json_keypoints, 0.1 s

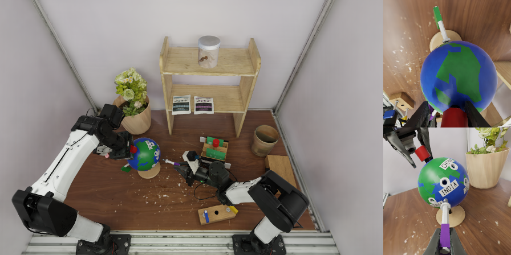R 267 20 153, 42 90 -10, 89 -43 -16, 9. L 295 207 219, 21 -24 -95, 98 6 20, 47. Camera -125 -42 883, 64 0 -77, 0 -100 0
{"right": {"points": [217.3, -88.4, 165.4, 254.3, 26.3, 155.4, 280.1, 13.8, 150.6]}, "left": {"points": [269.9, 235.8, 332.8, 327.7, 208.7, 225.8, 262.2, 204.7, 212.4]}}

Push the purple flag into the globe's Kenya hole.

{"right": {"points": [223.1, -86.3, 166.5, 262.3, 27.2, 157.1, 280.2, 19.0, 154.0]}, "left": {"points": [273.6, 235.2, 343.6, 341.3, 204.6, 243.4, 276.4, 200.7, 223.8]}}
